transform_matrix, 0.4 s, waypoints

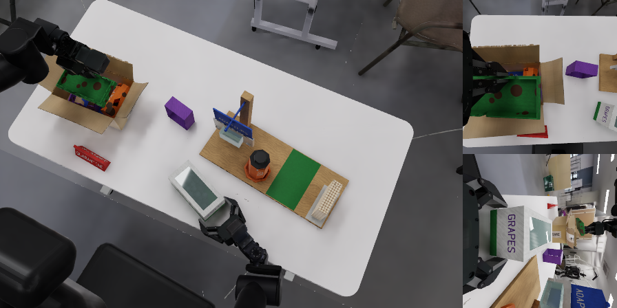R 381 -137 13, 31 91 -28, 95 -32 1, 92. L 529 339 196, 13 -11 -99, -99 -6 -13, 6. Camera 188 -314 1340, 27 15 -95, 49 -87 0
right matrix: 0.079 0.949 0.306 0.381 0.268 -0.316 0.910 -0.137 0.960 0.010 -0.279 0.013; gripper: 0.092
left matrix: 0.044 -0.990 0.132 0.529 -0.992 -0.058 -0.110 0.339 0.116 -0.126 -0.985 0.196; gripper: 0.006

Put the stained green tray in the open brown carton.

right matrix: 0.079 0.949 0.306 0.381 0.267 -0.316 0.910 -0.137 0.960 0.010 -0.279 0.013
left matrix: 0.161 -0.974 0.158 0.542 -0.978 -0.179 -0.109 0.376 0.134 -0.137 -0.981 0.179; gripper: 0.000
